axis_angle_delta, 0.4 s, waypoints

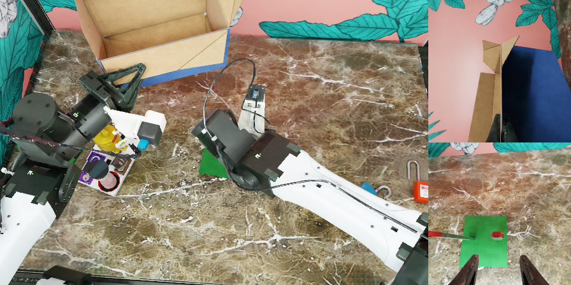R 335 -37 191, 70 -10 -71, -14 -99 0, 44. L 358 166 358, 80 -60 1, 0 -2 -100, 3. Camera -3 3 873, 41 5 -91, 6 -100 -2

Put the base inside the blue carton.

right position: -1.6 -0.3 -0.1; rotation: 0.80 0.08 0.60 10.8; gripper: 0.0
left position: -2.7 -2.3 -0.3; rotation: -0.03 0.49 -0.87 8.9; gripper: 0.0
